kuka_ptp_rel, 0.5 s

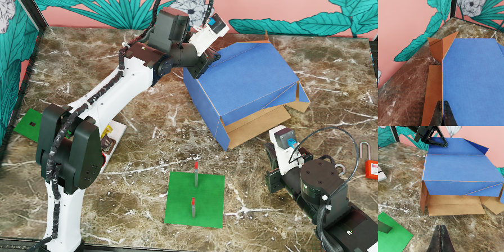R joints 36 46 26 -5 8 2, 262 -143 193, 81 42 -42, 47 -88 3, 0. L joints -25 126 108 -21 27 21, 514 -18 184, 44 -70 -56, -85 -53 0, 2. Camera -3 3 873, 41 5 -91, 6 -100 -2

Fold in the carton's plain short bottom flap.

R: PTP_REL {A1 13.83, A2 31.61, A3 -0.02, A4 36.30, A5 9.83, A6 7.56}
L: GRIP(0.0)
